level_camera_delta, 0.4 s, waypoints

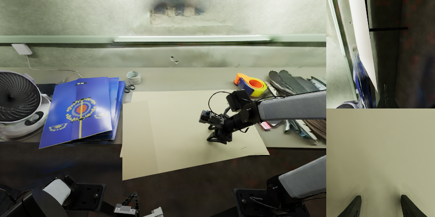R 195 552 333, -49 85 17, 30 -2 95, 59. L -114 563 101, 8 42 90, -3 91 -42, 0. Camera 578, -2 75 66, 100 2 0

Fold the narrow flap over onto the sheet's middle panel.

R499505500497500500499 L488524555501501502500
